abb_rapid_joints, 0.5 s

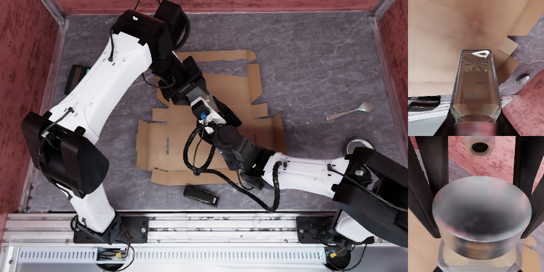R joints 59 102 43 40 34 -12, 317 37 137, 88 38 -27, 46 -80 39, 47. L joints -25 112 106 -78 29 -53, 319 63 188, -13 -48 -87, 47 -80 38, 46. Camera 19 38 786, 31 1 -95, 0 -100 -2
T_ROB_R: MoveAbsJ [59.1,102.3,43.3,40.1,34.2,-12.4], vmax, fine, tool0;
T_ROB_R: g_MoveTo 47.0;
T_ROB_L: MoveAbsJ [-25.4,111.8,106.1,-78.0,29.5,-53.2], vmax, fine, tool0;
T_ROB_L: g_MoveTo 45.5;

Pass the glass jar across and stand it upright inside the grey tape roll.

T_ROB_R: MoveAbsJ [59.0,102.1,43.0,40.7,33.6,-12.4], vmax, fine, tool0;
T_ROB_R: g_MoveTo 1.9;
T_ROB_L: MoveAbsJ [-24.3,110.0,109.6,-81.5,25.4,-50.8], vmax, fine, tool0;
T_ROB_L: g_MoveTo 80.2;
